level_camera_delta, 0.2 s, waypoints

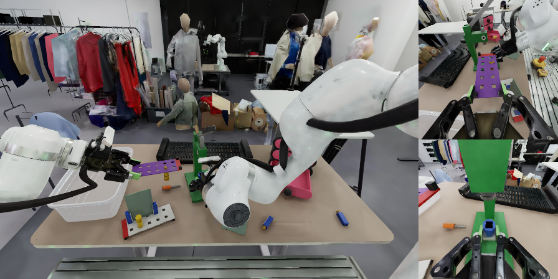R -18 536 596, -27 43 86, 95 0 30, 30. L -240 432 521, 83 49 27, 31 0 -95, 71. Camera 589, 1 50 86, 100 -2 0

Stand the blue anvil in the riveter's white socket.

R500501500500499500513 L500500500500500500460
